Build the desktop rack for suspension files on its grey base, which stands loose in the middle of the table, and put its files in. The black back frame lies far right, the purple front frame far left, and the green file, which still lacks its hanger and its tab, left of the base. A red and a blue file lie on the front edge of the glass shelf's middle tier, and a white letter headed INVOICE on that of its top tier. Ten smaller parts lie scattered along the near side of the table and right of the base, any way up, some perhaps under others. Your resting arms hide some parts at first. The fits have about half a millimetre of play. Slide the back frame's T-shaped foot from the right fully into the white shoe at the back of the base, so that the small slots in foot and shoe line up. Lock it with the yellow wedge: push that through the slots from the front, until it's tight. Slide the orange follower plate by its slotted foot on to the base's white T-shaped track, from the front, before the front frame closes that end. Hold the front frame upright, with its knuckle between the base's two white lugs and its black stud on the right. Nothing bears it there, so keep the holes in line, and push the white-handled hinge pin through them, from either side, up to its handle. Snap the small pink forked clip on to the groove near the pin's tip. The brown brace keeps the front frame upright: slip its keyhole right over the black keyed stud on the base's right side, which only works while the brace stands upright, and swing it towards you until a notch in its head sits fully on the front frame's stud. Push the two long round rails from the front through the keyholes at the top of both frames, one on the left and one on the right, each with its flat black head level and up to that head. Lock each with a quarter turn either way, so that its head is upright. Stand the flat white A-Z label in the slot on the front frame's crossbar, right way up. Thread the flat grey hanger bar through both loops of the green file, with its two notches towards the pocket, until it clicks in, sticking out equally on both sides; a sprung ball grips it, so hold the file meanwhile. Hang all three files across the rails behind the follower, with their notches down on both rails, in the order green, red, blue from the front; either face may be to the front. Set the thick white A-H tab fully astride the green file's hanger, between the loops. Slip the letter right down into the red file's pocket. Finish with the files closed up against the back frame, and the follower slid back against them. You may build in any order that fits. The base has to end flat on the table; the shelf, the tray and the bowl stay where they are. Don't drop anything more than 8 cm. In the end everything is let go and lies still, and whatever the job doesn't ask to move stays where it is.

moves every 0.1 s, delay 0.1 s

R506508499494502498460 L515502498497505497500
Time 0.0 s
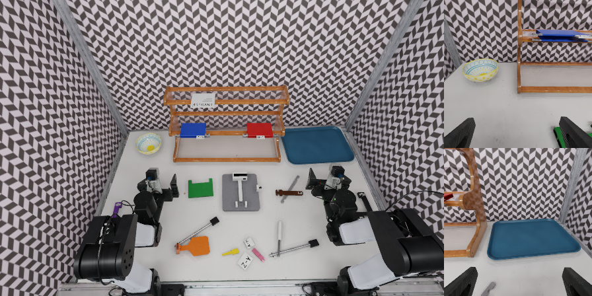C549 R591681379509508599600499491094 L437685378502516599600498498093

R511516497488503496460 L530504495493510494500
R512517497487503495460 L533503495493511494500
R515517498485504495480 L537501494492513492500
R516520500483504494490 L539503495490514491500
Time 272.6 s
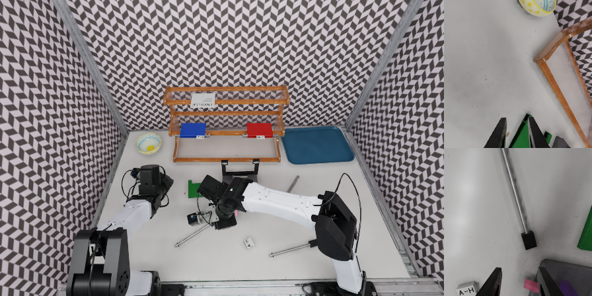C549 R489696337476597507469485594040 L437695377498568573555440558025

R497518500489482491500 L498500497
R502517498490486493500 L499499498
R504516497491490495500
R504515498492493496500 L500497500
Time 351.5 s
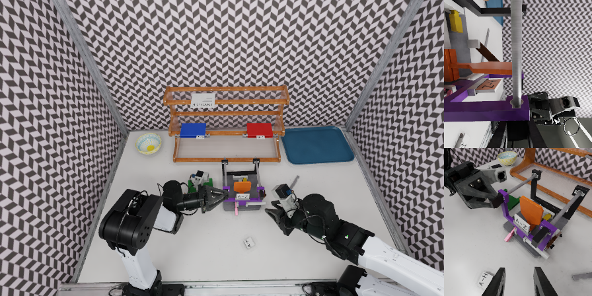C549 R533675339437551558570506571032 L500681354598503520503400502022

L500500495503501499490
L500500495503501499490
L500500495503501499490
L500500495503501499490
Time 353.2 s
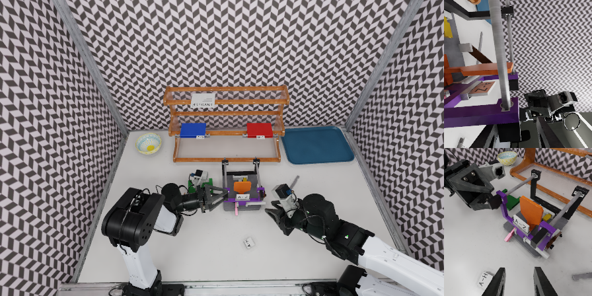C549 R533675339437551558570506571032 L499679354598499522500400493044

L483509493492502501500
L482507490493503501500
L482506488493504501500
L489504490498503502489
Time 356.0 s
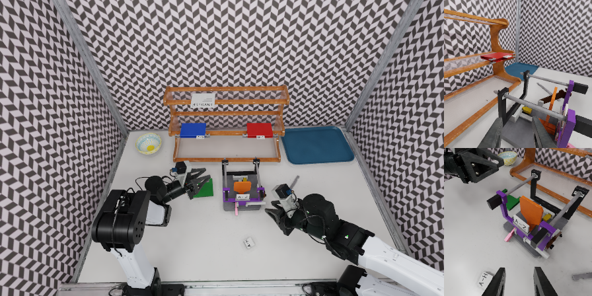C549 R533675339437551558570506571032 L482673373586495550550499414034

L492515523513494514500
L492515522513494515500
L492514522513493515500
L491513522512493515500
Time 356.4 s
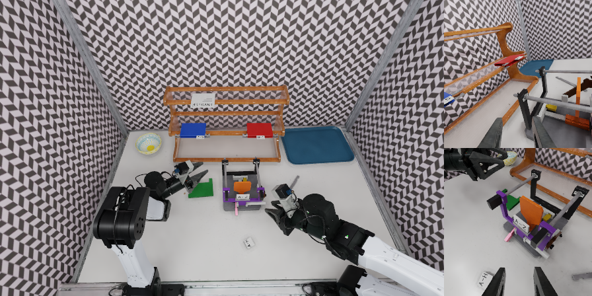C549 R533675339437551558570506571032 L479673379583495555554526420034

L491514523512493515500
L491514524511493516500
L491515524511493516500
L492515523510494516500
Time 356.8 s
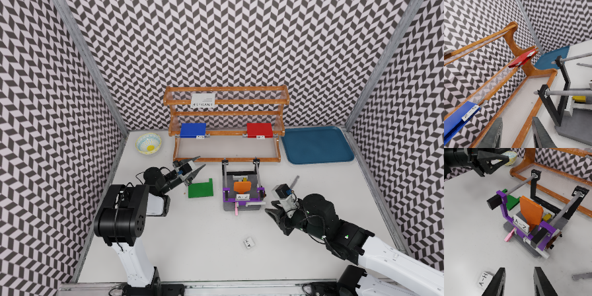C549 R533675339437551558570506571032 L476671385580494560554552434034

L491517523510493516500
L491517522510493516500
L491517522510493517500
L491516522509493517500
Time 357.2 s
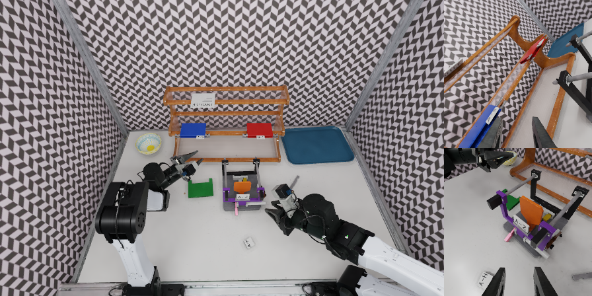C549 R533675339437551558570506571032 L474670391576494565547574452034

L491515523509493517500
L491516522509493517500
L491518522508493518500
L490518521508493518500
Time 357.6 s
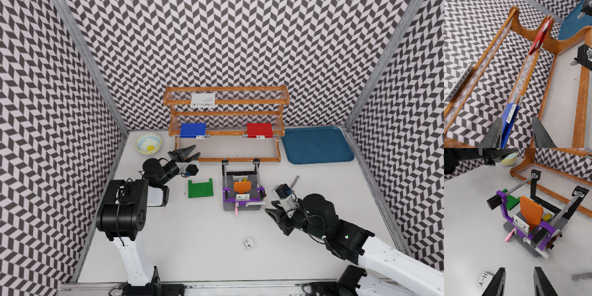C549 R533675339437551558570506571032 L471669397572493569535589472034

L491517520507493518500
L493518515502495512500
L494519514500495511500
L495520514499496510500
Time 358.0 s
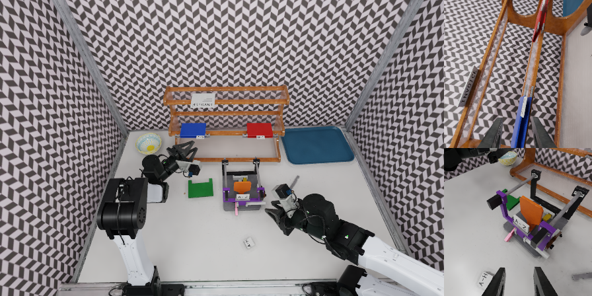C549 R533675339437551558570506571032 L469668401568493573520597491034

L494519514499496511500
L495519512497497507500
L495519511496497507500
L496519511497497508500
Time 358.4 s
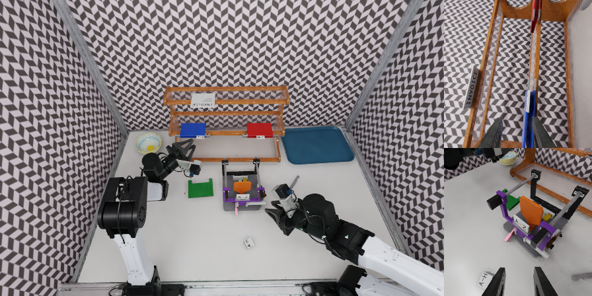C549 R533675339437551558570506571032 L467668404566493575510600501034

L495518512498496509500
L496518511497497507500
L497520509494498504500
L498521507491499501500
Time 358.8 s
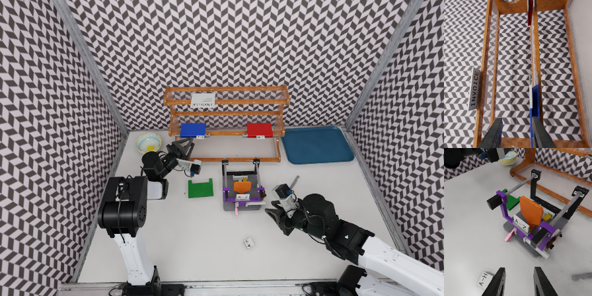C549 R533675339437551558570506571032 L466667406564492576500600510034

L499520506490499499500
L499520505489500498500
L499520505489500498500
L500518504489500498500
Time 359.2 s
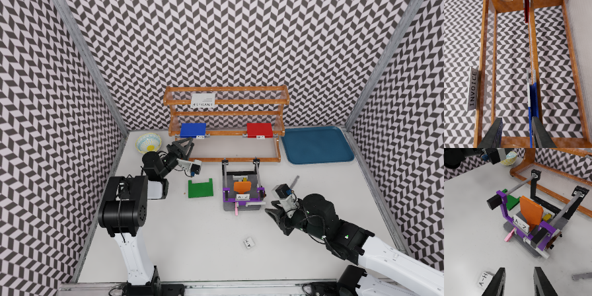C549 R533675339437551558570506571032 L466668407563494577498599510034

L500514502491500498500
L500509501493500498500
L500505501496501498500
hold
